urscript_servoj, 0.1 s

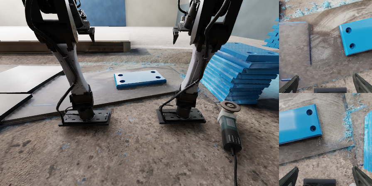R joints -12 78 99 -85 -6 -10, 275 -270 305, 44 2 -90, 0 -100 -2, 92. L joints 13 78 99 -85 7 11, 278 272 305, 45 -2 -89, 1 -100 3, 92. Camera -416 4 419, 84 -4 -54, -4 -100 1
servoj([-0.2146, 1.3646, 1.7234, -1.4890, -0.1047, -0.1793]) # right
rq_move(0) # right
servoj([0.2216, 1.3688, 1.7265, -1.4856, 0.1287, 0.1834]) # left
rq_move(0) # left

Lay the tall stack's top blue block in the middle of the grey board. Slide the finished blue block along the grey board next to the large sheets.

servoj([-0.2354, 1.3873, 1.7706, -1.5087, -0.0727, -0.1304]) # right
servoj([0.1749, 1.3896, 1.7052, -1.4660, 0.1172, 0.2141]) # left
